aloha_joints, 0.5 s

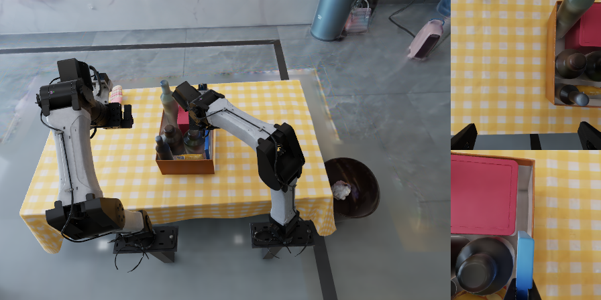R joints 43 104 93 -56 23 38, 356 12 183, 52 -4 -85, -1 -100 4, 9. L joints 13 76 97 -84 6 10, 272 276 309, 45 1 -89, 2 -100 0, 95. Camera -198 -39 893, 52 -1 -85, -4 -100 -1
[0.227, 1.335, 1.694, -1.469, 0.097, 0.182, 1.00, 0.750, 1.815, 1.625, -0.982, 0.393, 0.658, 0.10]

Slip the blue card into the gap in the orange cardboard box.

[0.227, 1.335, 1.694, -1.469, 0.097, 0.182, 1.00, 0.734, 1.938, 1.625, -0.966, 0.375, 0.663, 0.00]
